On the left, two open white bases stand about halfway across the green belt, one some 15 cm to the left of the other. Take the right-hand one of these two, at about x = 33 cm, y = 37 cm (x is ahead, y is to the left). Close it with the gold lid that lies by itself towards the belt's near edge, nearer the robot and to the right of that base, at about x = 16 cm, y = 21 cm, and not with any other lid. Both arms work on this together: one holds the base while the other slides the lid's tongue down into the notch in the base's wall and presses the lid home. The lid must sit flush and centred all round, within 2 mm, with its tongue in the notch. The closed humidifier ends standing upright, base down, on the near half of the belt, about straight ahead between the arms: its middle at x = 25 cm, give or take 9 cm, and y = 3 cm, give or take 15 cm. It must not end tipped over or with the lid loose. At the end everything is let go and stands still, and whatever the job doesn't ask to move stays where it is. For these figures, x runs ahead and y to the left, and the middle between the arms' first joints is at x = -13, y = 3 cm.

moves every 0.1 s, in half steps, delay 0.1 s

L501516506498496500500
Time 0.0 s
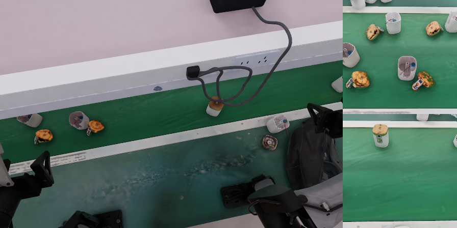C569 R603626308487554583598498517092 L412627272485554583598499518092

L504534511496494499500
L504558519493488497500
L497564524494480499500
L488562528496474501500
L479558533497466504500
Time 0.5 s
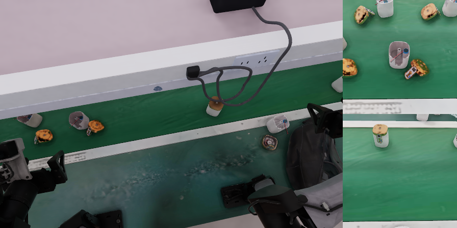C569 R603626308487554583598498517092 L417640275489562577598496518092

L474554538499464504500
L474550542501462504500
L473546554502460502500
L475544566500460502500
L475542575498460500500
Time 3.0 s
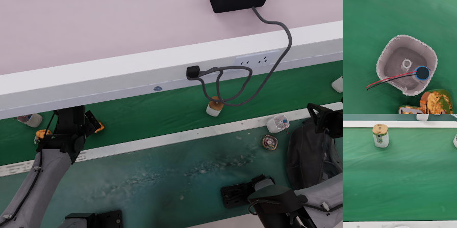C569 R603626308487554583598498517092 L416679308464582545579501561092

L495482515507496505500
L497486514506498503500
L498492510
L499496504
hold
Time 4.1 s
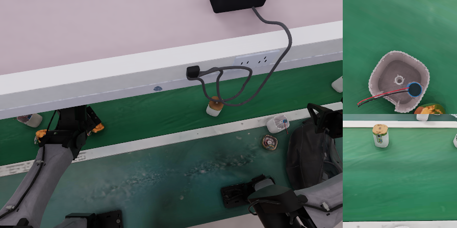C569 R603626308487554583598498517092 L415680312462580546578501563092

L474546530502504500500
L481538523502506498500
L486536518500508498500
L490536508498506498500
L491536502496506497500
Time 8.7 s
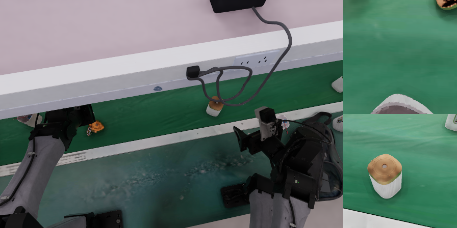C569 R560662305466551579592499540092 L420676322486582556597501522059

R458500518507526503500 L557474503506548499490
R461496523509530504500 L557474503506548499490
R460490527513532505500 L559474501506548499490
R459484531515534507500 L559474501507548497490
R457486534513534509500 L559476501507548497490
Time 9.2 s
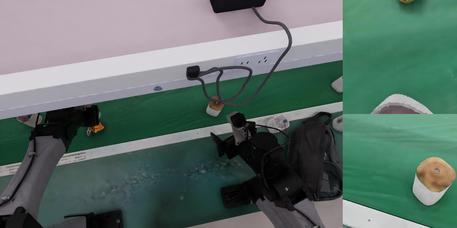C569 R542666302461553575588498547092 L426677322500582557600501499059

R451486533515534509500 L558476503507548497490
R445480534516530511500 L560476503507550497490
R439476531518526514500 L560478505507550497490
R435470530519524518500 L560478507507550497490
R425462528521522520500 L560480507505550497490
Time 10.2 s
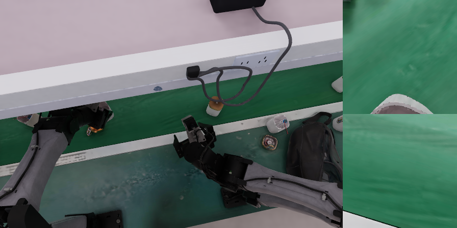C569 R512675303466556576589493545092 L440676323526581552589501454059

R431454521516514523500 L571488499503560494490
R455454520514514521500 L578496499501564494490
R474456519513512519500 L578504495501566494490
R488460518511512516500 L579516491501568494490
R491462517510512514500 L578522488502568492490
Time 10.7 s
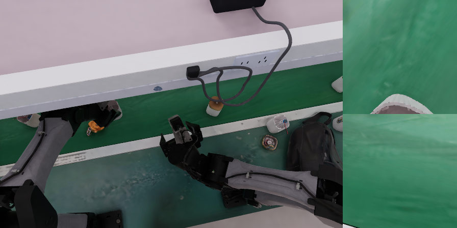C569 R502674304465552578590495544092 L449679325540582541571501430059

R493464517510512514500 L577526490502568492490
R493466515510512512500 L577524490502566492490
R493472513508510510500 L561510489502550490490
R497482507505506507500 L558506487500546490490
R499492504 L554504486500544490490
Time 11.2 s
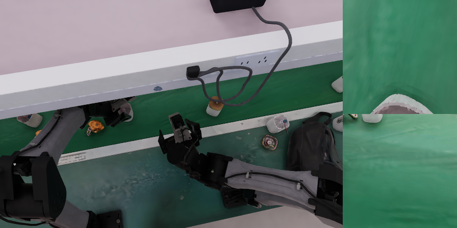C569 R501671305465547581592498540092 L458686326550582527546501411059

L555508488498542489490
L546504482496534489490
L538504481496526489490
L534500482496522489490
L534502484496520489490
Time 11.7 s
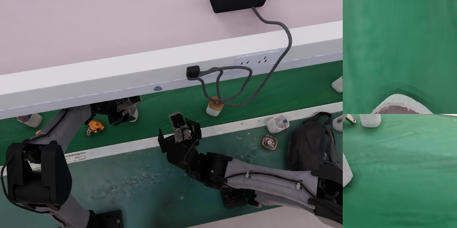C569 R501669306466546582592499539092 L463690326554582518529502404059

L533504486496520491490
L531502486496516491490
L529502485496514489490
L527502487494512489490
L527502487494510489490
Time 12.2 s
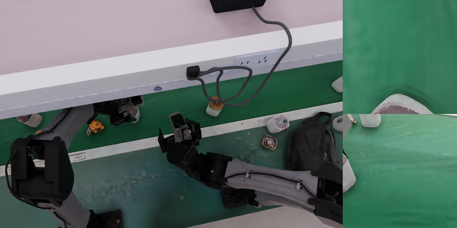C569 R501669306466546582592499539092 L464692326555582516524502403059

L525502486494508491490
L523502486494508491490
L523502484493508493490
L523502484493508493490
L523502484493508493490
L519502487493508493490
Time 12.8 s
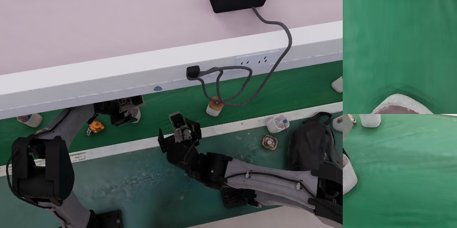C569 R501669306466546582592499539092 L465692325557581515522502403059

L512502490495504495490
L506500491
L502500490
L502500490
L500500492
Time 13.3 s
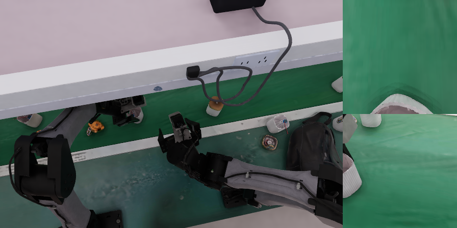C569 R501670306466546582592500539092 L467692325559579513520501402059

L499502494
L499502494
L499502496
L499502496
L499502496
L499502496
L499502496
L499502496
L499502496
L499502496
L499502496
L499502496
hold
R502502500500500498490 L498502498498500500520
R502502500500500498490 L498502498498500500520
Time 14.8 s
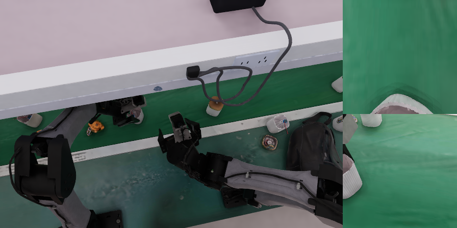C569 R501670306465546582592500539090 L467693324560579512520500402060

R500502500500500500494 L498500498500500500516
L500492512
L501492516508500500500
L501490516508500500500
L491474515508500500500
L483458513508500500500
R492508500502496500500 L468434508508498502500
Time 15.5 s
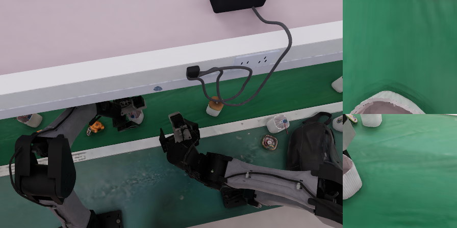C569 R501670306465546582592500539083 L467694322560580509520496402078

R482512501502492500500 L456412504508498502500
R478516500502490500500 L449404502508498502500
R457536500504482501500 L430418493507488507500
R439550500507474503500 L419442478502482513500
R435550502507472503500 L422462471499480514500
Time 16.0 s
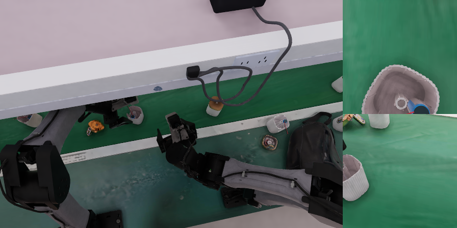C569 R497672306461545580590500544083 L460683322558580512524497403078

R429538501511468508500 L415482465495476517500
R422524505511468514500 L411494463492472521500
R426522506511470514500 L411498465492470521500
R438520504510474512500 L407496466493466523500
R449506502510478512500 L403494465493464523500
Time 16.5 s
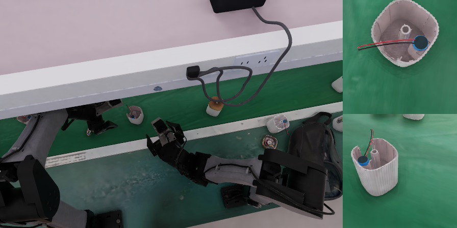C569 R486683306448543573581498559083 L446682317549586517539496408078

R458500504510482512500 L408494468493466523500
R471498505506488509500 L412496469494468521500
R481496504504494509500 L422496471494472521500
R487494504503496507500 L430496472494476519500
R491496504503498507500 L439494476497478518500
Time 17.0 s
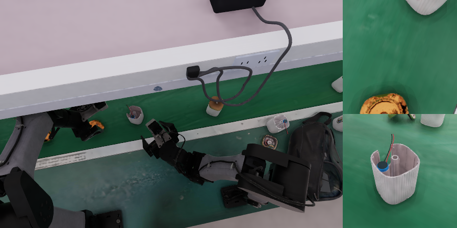C569 R481683306441539571576498565083 L431683312536591521556496417078

R493500505 L447492478497482514500
R493500505 L459492482500486512500
R495504503 L462490487500488512500
L466490485500488510500
L464488487500488510500
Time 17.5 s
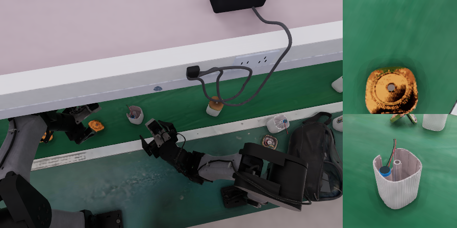C569 R480683306440537571576499565083 L425684310530593521562497422078

L464488485500488510500
L464488485500488510500
L468490486500490510500
L474490487500492508500
L478488490500494508500
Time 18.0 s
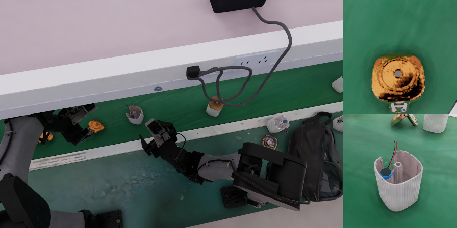C569 R480683306439536571576500565083 L422684309527594521566498425078

L481488490503496507500
L481486492503496507500
L483488493503496507500
L483486493503496507500
L485488493501496506500
L491494494
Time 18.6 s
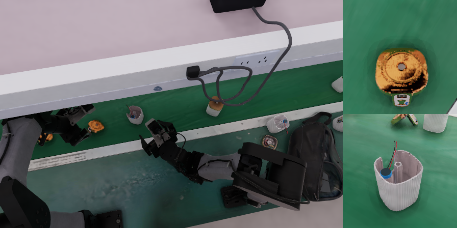C569 R480683306439536571576500565083 L420683308525594523567500426078

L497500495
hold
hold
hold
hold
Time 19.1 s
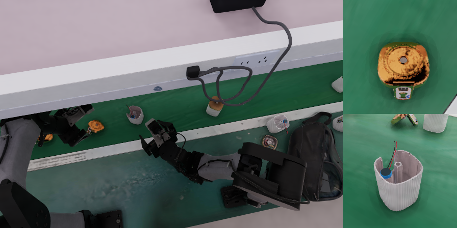C569 R480683306439536571576500565083 L419682307523595522568501427078

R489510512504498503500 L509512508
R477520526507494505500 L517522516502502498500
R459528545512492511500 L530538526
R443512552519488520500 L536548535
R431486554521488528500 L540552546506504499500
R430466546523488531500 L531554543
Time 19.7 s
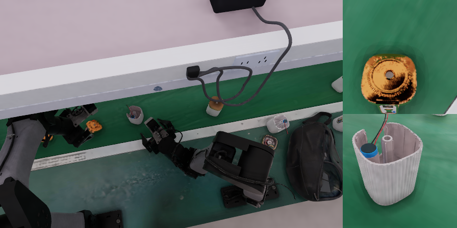C569 R478696313440538570575496567083 L423686308524595521568499427078

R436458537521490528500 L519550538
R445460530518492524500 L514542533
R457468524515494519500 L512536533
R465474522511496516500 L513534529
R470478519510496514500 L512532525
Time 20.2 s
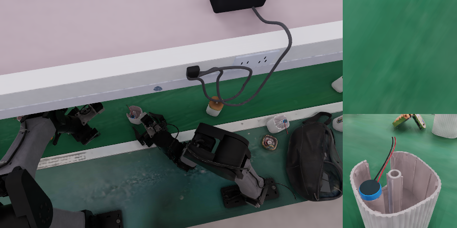C569 R470696319434527570572498569083 L426691311524594522569500427078

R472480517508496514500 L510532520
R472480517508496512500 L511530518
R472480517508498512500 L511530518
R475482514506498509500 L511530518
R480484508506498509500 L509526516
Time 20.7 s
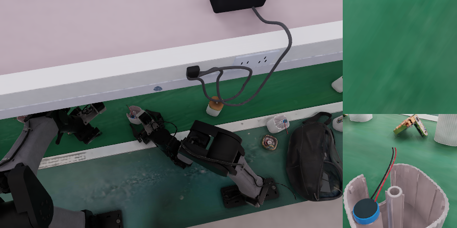C569 R467696322433523570572499569083 L426693312524594523569500427078

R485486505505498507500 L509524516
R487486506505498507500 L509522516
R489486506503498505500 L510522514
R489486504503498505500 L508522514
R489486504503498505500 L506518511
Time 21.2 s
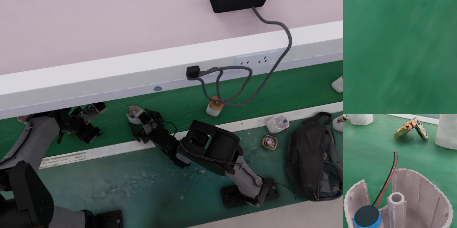C569 R466695322432521570572499570083 L427695313524594523568500427078

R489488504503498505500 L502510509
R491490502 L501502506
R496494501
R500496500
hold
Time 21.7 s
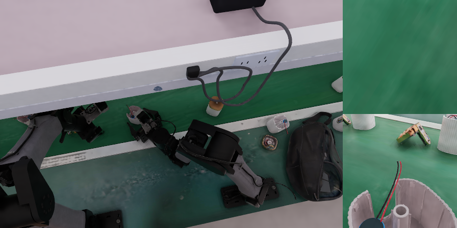C569 R464694323431519570571499570083 L427696314524594523568501426078

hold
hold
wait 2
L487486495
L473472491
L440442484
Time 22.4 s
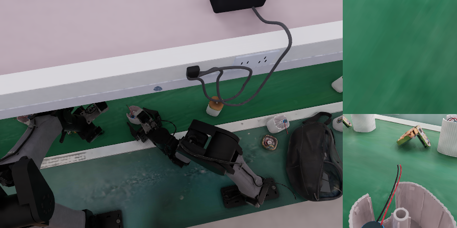C569 R464694323431518570571500570083 L427696314524594523568501426078

L412412479
L403412477
L422428471503504496500
L452450466501508494500
L467458471499510494500
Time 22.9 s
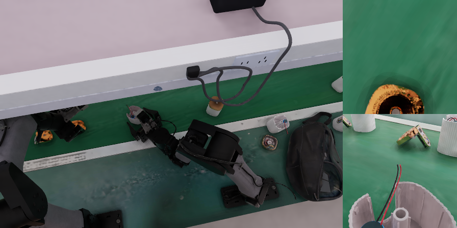C569 R464694323431518570571500570083 L410688312521595524570503429078

L473460481501508494500
L482464486503506494500
L487474485502504492500
L489480486502504492500
L486478489502504492500
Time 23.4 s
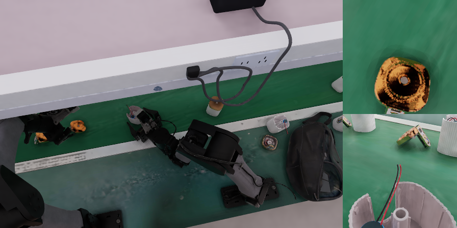C569 R464694323431518570571500570083 L405685309521595523568502427078

L485480491502502492500
L485482491502502492500
L486484489502502492500
L489484492502502492500
L495484495502502492500
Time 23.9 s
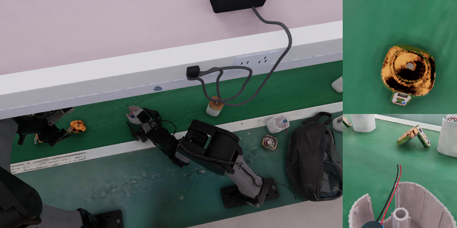C569 R464694323431518570571500570083 L401684308521595523568503427078

L501484496502502492500
L503484494502502492500
L503484494502500492500
L503486494502500492500
L503486496501500494500
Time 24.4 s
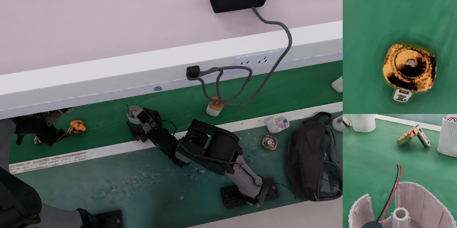C569 R464694323431518570571500570083 L400683308522595524568502426078

L502490498
L502494498
hold
hold
hold
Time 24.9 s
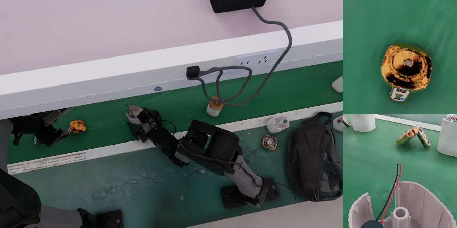C569 R464694323431519570571500570083 L401682308525594524567501426078

hold
L509512506502504502500
L518522512506510503500
L531540518507516505500
L536550523511520508500
L539550530513522509500
L527536530513518509500
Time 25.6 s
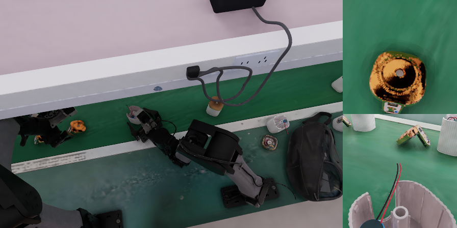C569 R464694323431519570571500570083 L404686308526594523564501423078

L517534528513512509500
L514534525511508506500
L515538519507508505500
L515534519505506505500
L515532517505506505500
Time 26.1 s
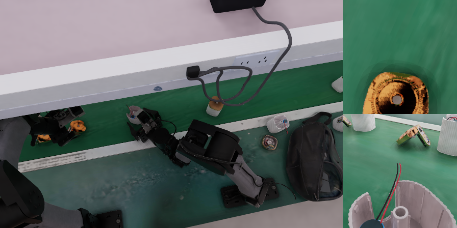C569 R464694323431519570571500570083 L408691311525593525558506419078

L511528514504506503500
L510528512
L508530512
L510528512
L510524510
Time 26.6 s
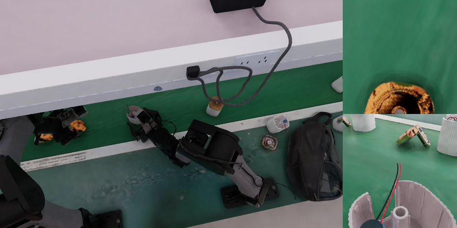C569 R464694323431519570571500570083 L408693312525593525557507418078

L511522508
L509520506
L509518504
L509518504
L509518504
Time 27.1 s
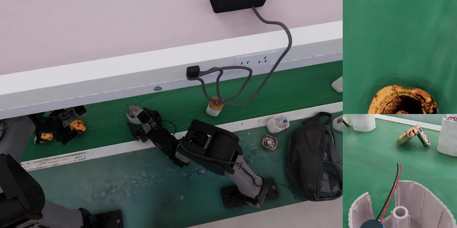C569 R464694323431519570571500570083 L409694313525593526557508418078

L507514503
L503510505
L499504504
hold
hold
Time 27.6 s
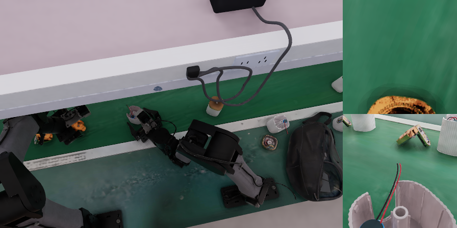C569 R464694323431519570571500570083 L410696313525593526555509417078

hold
hold
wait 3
R500500500500500500462 L500500498500498502466
R500500500500500500462 L498500498500498502466
R500500500500500500479 L498500498500500502481
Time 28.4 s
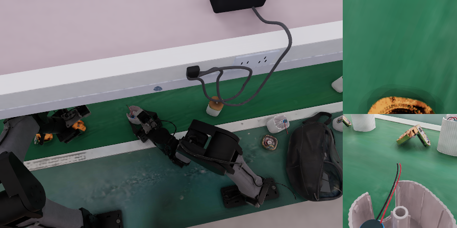C569 R464694323431519570571500570062 L410697313525593526556508417059

R500500500500500500486 L498498500500500502490
R500500500500500500486 L498498500502500502490
R498500500500500500486 L498498500502500502490
R500490500 L504486501502500500490
R502480498500498500490 L510476500502502498490
R511468496500490498490 L530454502504506491490
R520456494503484496490 L550432506507508485490
R518452493502484498490 L552428504509508485490
R512450490506478499490 L565414511512510478490
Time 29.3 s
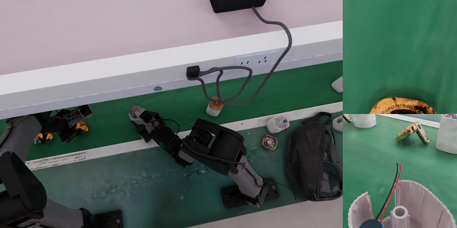C569 R468693322430521568569499572059 L413696313527593524554506416055

R511452484506472501490 L575412512515512472490
R516452481508468502490 L587410513516514469490
R509452485507472503490 L573422510514510472490
R505446483509470504490 L575420510514510470490
R506442479509468504490 L579418511514510468490
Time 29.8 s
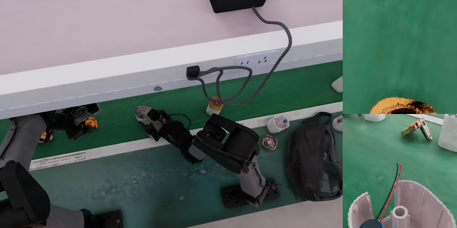C569 R473692321423524559560497580059 L425688314539589526548504413055

R514440478509466504490 L591410512517512465490
R508444481509472504490 L577416511516510469490
R501452482509476504490 L577412511517512467490
R498458479507478503490 L582412510517512467490
R501462482507480503490 L592408510517514465490
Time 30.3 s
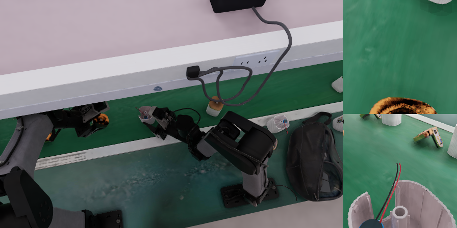C569 R477688320416524549549495587059 L438681315552581526543502410055

R500460488507484503490 L578414509516512469490
R496460491507488505490 L577412511517510467490
R494462491507490505490 L581412516519512465490
R493464493507492505490 L592406518522514461490
R495464495507494505490 L578412517523512466490
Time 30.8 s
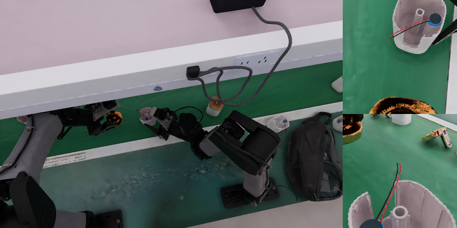C569 R478687318413524543543494590059 L453675314565572523536497407055

R494464497507496505490 L574410518523512466490
R496468499505496505490 L570414518523510468490
R498480500 L570418516521512467490
R498494500 L565420512520510469490
L553426510520510471490
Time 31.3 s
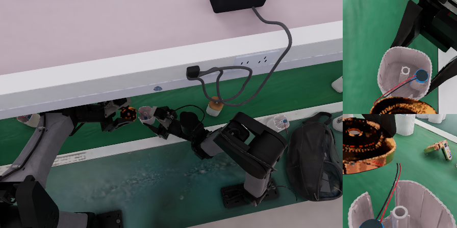C569 R477683318412521542542493591059 L465669316575563522530498405055

L539434508519508477490
L534438504516508479490
L530442502514508480490
R498496502 L529444499514508480490
R498496502 L529444499514508480490
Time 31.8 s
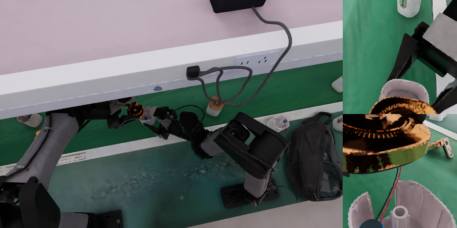C569 R478683318412522542541493591059 L472665317580555522528498404055

L529446499516508483490
L529446499516508483490
L525446499516508483490
L517448497513506484490
L513450498513506486490
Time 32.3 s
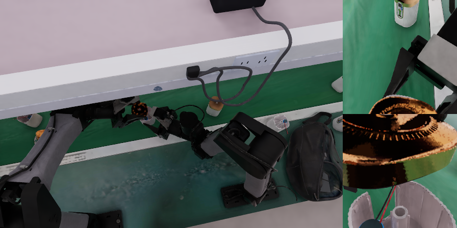C569 R478683318412522542541493591059 L475663318583552522526498404055

L511450498512506488490
L511452496514506489490
L511452496514506489490
L509456498512506490490
L506472499507504493490
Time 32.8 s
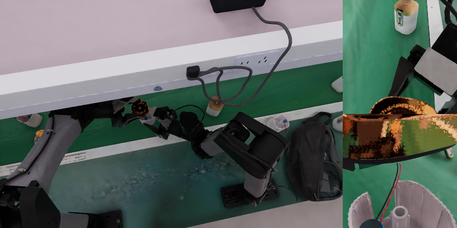C569 R478683318412522542541493591059 L476660317584549523525501403055

L504488501
L501494504
L499496504
L499498504
L499498504
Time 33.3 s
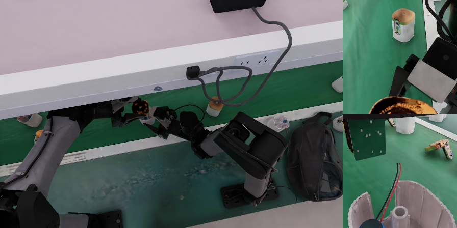C569 R477683318412521542541493591059 L477657317586546522524502403055

L499498504
L499498504
L499498504
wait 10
L502510502500500498490
L503516505
L503522505
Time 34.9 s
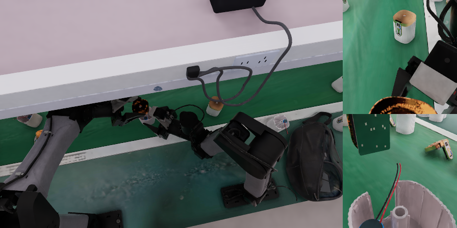C569 R477683318412521542541493591059 L477657318586545523524504403055

L504530503497498495490
L504538501495498495490
L504544499493498495490
L505540497493500495490
L505534497493500497490
